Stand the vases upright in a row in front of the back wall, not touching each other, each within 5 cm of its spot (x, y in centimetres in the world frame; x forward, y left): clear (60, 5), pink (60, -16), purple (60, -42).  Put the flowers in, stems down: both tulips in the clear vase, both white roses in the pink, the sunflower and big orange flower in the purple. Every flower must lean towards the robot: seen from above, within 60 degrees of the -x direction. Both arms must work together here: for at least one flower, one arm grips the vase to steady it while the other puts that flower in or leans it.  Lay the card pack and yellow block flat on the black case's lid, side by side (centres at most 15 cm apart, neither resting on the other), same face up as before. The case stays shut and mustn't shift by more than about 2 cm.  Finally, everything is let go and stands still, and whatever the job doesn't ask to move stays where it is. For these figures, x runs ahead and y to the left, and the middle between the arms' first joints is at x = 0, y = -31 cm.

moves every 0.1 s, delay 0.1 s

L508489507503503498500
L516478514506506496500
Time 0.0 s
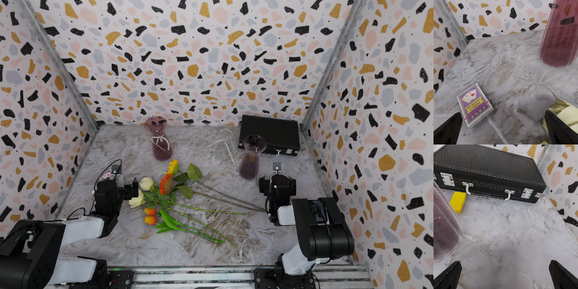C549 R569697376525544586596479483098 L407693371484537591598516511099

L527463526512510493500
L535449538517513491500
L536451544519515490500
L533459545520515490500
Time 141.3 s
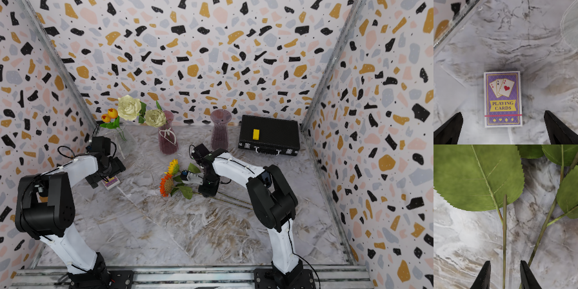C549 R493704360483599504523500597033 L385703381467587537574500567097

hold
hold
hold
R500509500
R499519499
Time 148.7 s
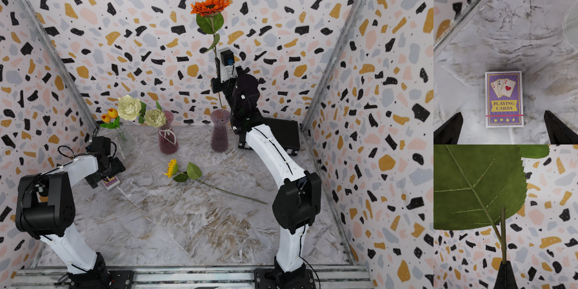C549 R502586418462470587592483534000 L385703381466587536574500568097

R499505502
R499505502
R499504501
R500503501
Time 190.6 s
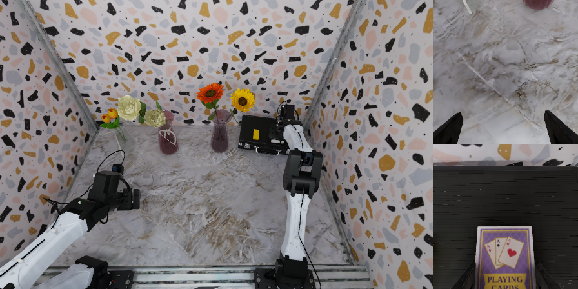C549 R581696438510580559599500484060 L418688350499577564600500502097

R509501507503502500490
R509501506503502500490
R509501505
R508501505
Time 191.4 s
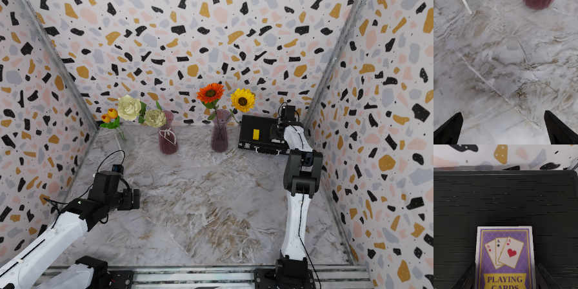C549 R583697439511578562599500483060 L418688350499577564600500502097

hold
hold
hold
R500500500500500500527
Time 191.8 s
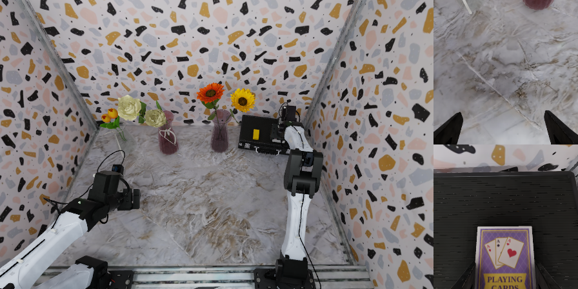C549 R583697440511578562598500482060 L418688350499577564600500502097

R500500500500500500527
R500500500500500500524
hold
hold
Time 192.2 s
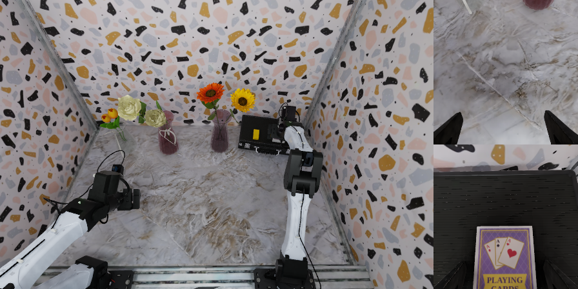C549 R583697440511578562598500482086 L418688350499577564600500502097

R500498500
R500498500
R499487495
R498476490
R496462482
R495447475501500499500
R494431470505500499513
R493423468510499498513
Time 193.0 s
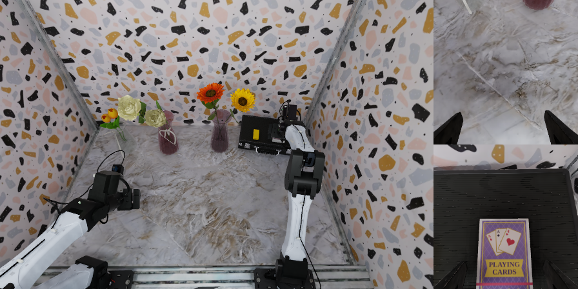C549 R583692436511578561598500482089 L418688350499577564600500502097

R493433470510499498507
R494444476509499498500
R496464487507499498500
R497481492504499499500
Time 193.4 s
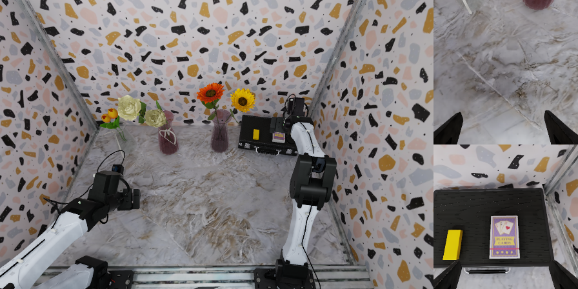C549 R582673429512572568598500482098 L418688350499577564600500502097

R497491494
R497492494
R497490495
R497490495
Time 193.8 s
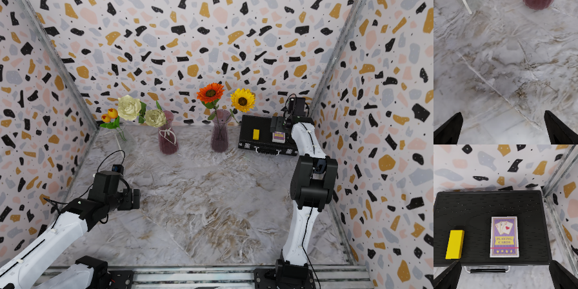C549 R582672428512572569598500482098 L418688350499577564600500502097

R497488496
R497487497
R498490499
R498497500
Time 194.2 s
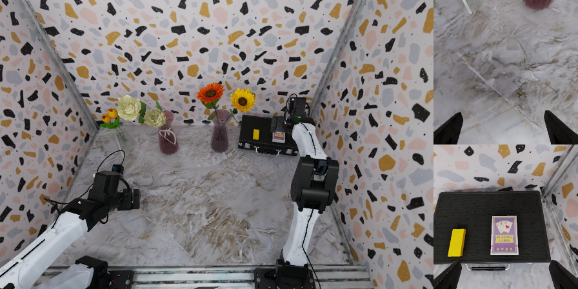C549 R582669427513570570598500482098 L418688350499577564600500502097

R499503500
R499506500
R500505500
R500505500
R500505500
R499505500
R499505500
R500504500
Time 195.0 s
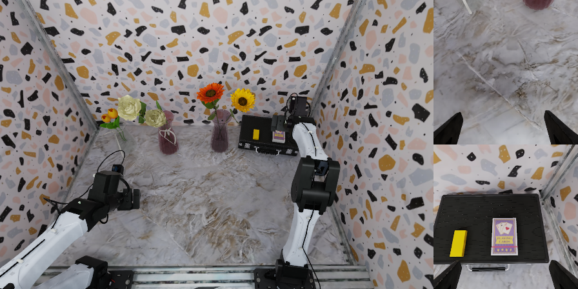C549 R582668427513570571598500482098 L418688350499577564600500502097

R500504500
R500504500
R500504500
R500504500
R500504500
R500503500
R500503500
R500503500
R500503500
R500503500
R500503500
R500502500
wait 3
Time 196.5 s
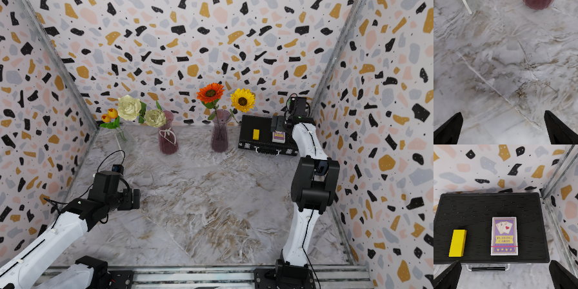C549 R582669427513570570598500482098 L418688350499577564600500502097

hold
hold
hold
hold
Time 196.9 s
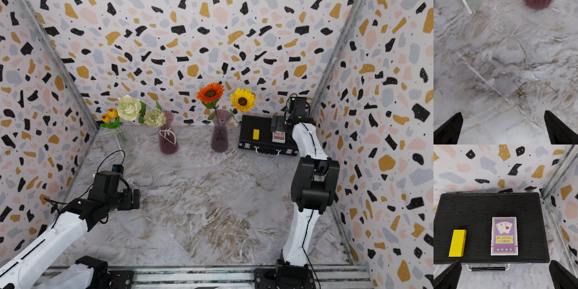C549 R582669427513570570598500482098 L418688350499577564600500502097

done
